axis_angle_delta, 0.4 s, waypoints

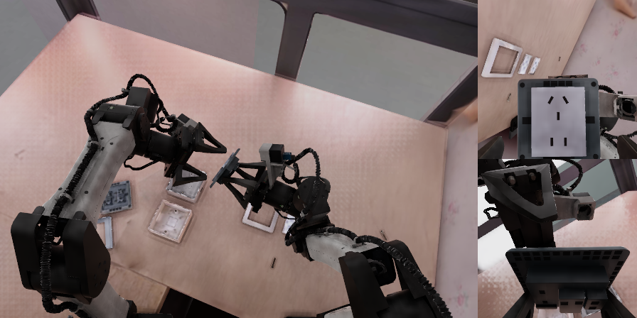R 317 0 193, 42 91 4, 81 -35 -48, 55. L 330 48 217, -5 -88 -47, 28 -47 84, 93. Camera 21 -5 839, 46 -1 -89, 2 -100 2

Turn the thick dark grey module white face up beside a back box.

right position: 0.1 0.0 -0.1; rotation: -0.45 0.67 -0.59 0.4; gripper: 4.1
left position: -0.2 -0.6 -0.7; rotation: 0.28 -0.71 0.65 0.1; gripper: 9.4
